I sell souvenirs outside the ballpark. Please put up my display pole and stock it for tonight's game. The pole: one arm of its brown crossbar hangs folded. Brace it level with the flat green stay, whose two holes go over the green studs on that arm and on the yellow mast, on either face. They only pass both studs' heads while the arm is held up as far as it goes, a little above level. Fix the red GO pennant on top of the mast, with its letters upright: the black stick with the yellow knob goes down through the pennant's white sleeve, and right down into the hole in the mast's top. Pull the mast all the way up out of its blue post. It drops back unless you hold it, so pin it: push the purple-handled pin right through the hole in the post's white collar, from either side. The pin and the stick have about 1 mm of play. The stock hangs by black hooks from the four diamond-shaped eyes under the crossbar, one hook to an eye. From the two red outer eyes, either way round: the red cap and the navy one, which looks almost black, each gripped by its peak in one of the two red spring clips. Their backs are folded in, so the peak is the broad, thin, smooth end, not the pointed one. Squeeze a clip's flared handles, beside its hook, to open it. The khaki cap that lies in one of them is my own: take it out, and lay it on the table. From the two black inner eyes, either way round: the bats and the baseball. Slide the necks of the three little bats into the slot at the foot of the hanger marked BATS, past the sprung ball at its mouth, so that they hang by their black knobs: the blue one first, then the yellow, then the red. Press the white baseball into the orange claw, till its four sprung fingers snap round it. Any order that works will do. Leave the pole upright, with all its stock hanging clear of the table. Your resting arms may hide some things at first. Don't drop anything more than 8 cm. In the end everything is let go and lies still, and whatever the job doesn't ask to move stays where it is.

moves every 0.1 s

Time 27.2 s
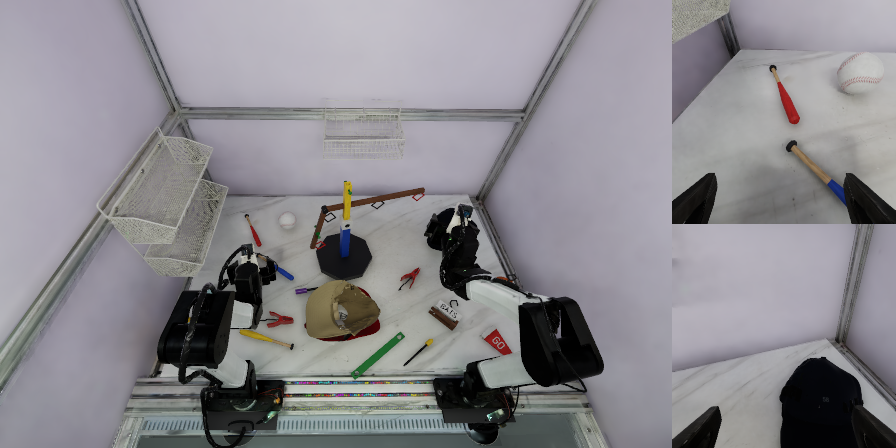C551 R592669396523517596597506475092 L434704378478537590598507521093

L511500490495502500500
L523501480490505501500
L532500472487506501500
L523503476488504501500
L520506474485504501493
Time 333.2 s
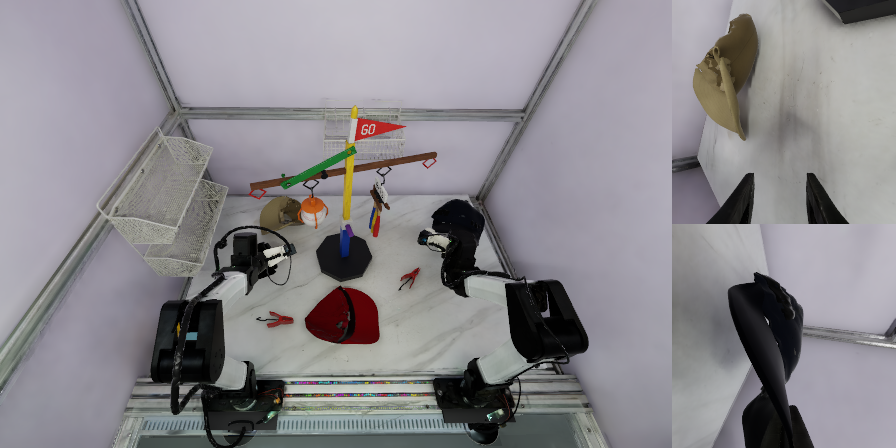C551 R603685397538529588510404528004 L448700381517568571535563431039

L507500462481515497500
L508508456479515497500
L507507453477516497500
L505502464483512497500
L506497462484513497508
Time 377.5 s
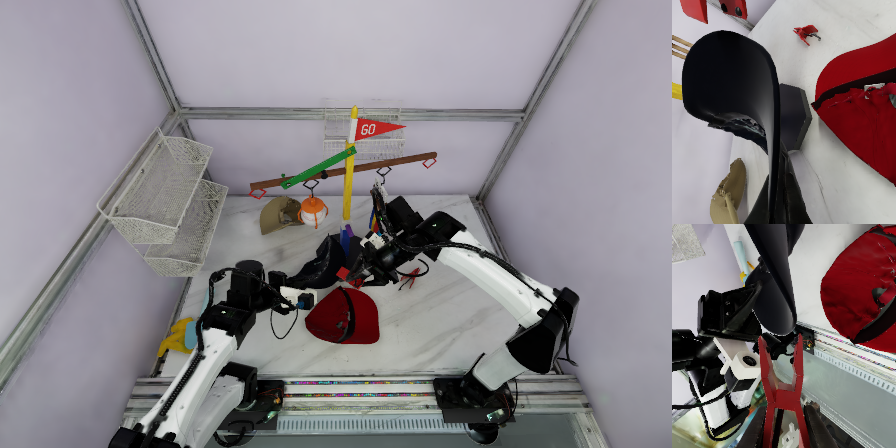C551 R512658334428566479569570480026 L482679344570547553504573431007

R498514504
R498514505
R499513505499502498490
R499513505
R498513505
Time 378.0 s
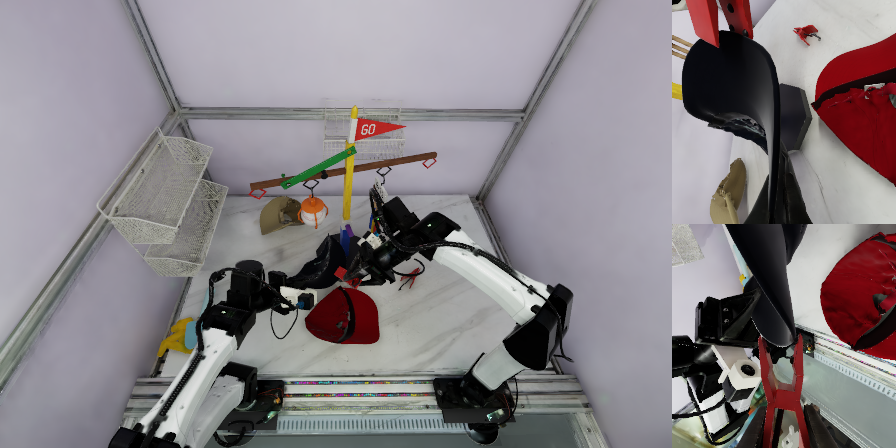C551 R510660335428566479569570480026 L482679344570547554504573431007

R498513505
R497513506
R497513506
R498513505
R498513505498501498490
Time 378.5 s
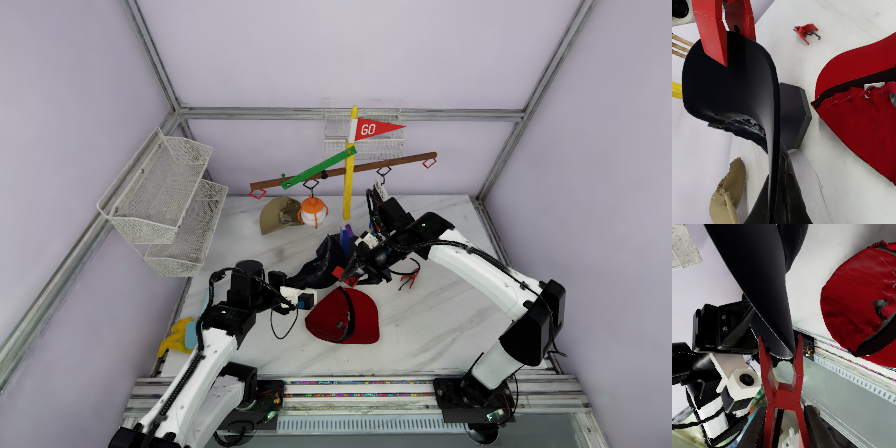C551 R509662337428566479569570480026 L482679344570548554504572431007

R498513506498501498490
R498513506
R498510505 L501498499
R500506503 L501499499
R501503502
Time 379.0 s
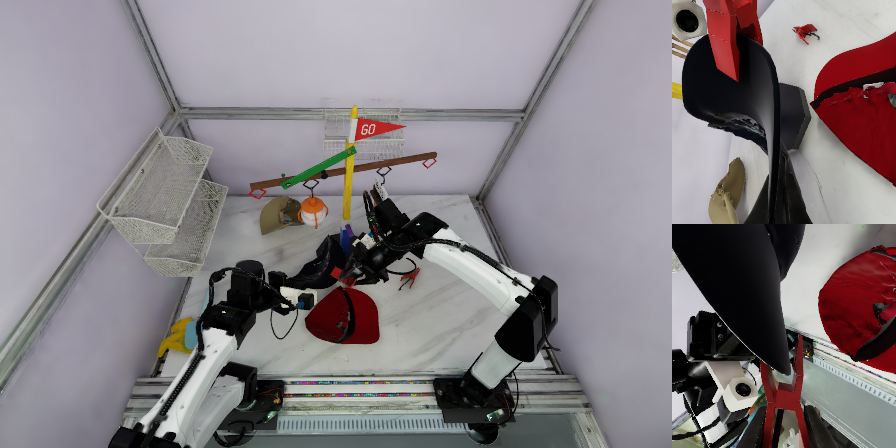C551 R508664338428566477570569479026 L482679344570548553503572431007

R502503502
R502504501
R502503501
R502504501
R502503500
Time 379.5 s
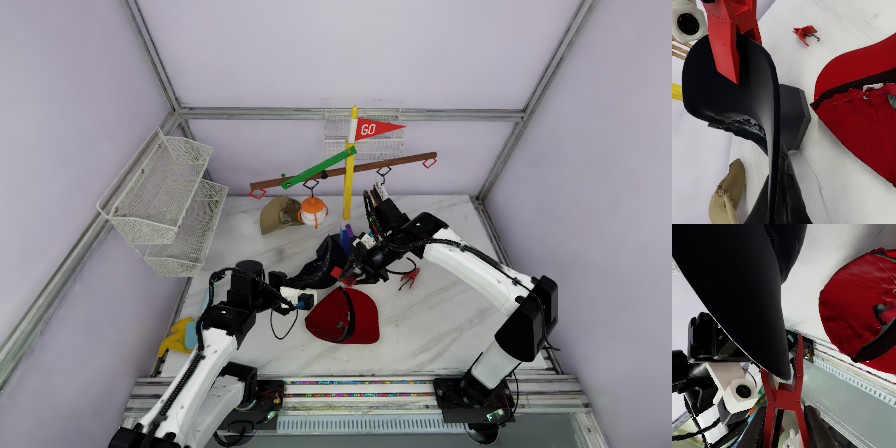C551 R508664338428566478570569479026 L482679344570547553503572431007

R502503500
hold
hold
hold
hold
